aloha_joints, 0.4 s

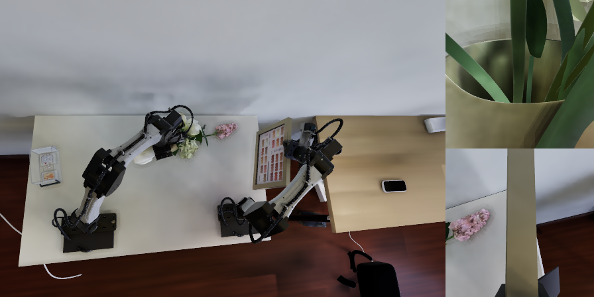R joints -51 76 78 -70 -33 -28, 247 -467 248, 62 11 -78, -18 -95 -27, 19. L joints -43 125 100 -67 -1 31, 302 33 45, -2 5 -100, -96 -27 1, 93. Camera 4 -6 1158, 24 -21 -95, -8 -98 19
[-0.749, 2.188, 1.750, -1.178, -0.021, 0.542, 0.99, -0.887, 1.331, 1.361, -1.226, -0.574, -0.495, 0.20]

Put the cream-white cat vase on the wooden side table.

[-0.750, 2.192, 1.716, -1.149, -0.025, 0.520, 0.94, -0.887, 1.331, 1.361, -1.226, -0.574, -0.495, 0.00]
